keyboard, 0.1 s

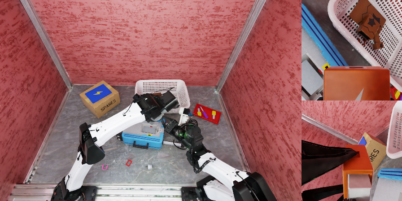R 67 649 431, -66 2 75, 37 88 31, 0. L 21 646 473, -2 77 64, 64 -48 60, 57. Camera 882, 1 77 64, 100 -1 0

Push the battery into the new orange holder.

R> d5 s4 L> a5 w5 i1 e1 j1 x12
